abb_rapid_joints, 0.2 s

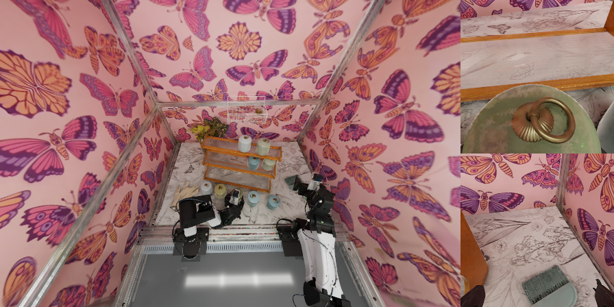R joints -14 16 25 -24 -1 0, 225 -354 226, 94 -20 -26, -21 -98 0, 94. L joints -73 102 18 55 -48 -19, 213 33 50, 88 -33 -33, -37 -93 -5, 76. Camera -114 70 893, 63 0 -77, -1 -100 -1
T_ROB_R: MoveAbsJ [-13.8,15.6,24.7,-24.2,-1.4,-0.3], vmax, fine, tool0;
T_ROB_R: g_MoveTo 94.4;
T_ROB_L: MoveAbsJ [-73.2,102.0,18.0,54.7,-48.4,-19.4], vmax, fine, tool0;
T_ROB_L: g_MoveTo 76.2;

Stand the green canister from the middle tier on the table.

T_ROB_L: MoveAbsJ [-73.8,104.4,16.3,60.0,-50.1,-21.3], vmax, fine, tool0;
T_ROB_L: g_MoveTo 60.4;
